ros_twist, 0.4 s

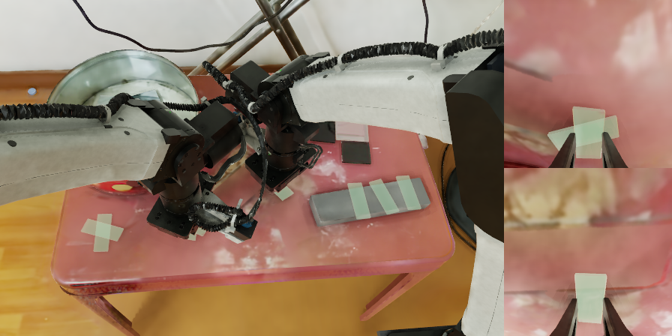R 293 -80 14, -1 -1 -100, 62 -79 0, 25. L 228 75 17, -1 2 -100, -90 43 1, 25. Camera 10 3 582, 48 -6 -87, -7 -100 3

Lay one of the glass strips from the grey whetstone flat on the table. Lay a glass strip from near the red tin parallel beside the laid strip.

right_twist: {linear: {x: 0.001, y: 0.001, z: 0.000}, angular: {x: 0.00, y: 0.00, z: 0.00}}
right_gripper: {position: 0.019}
left_twist: {linear: {x: 0.000, y: 0.000, z: 0.000}, angular: {x: 0.00, y: 0.00, z: 0.00}}
left_gripper: {position: 0.019}
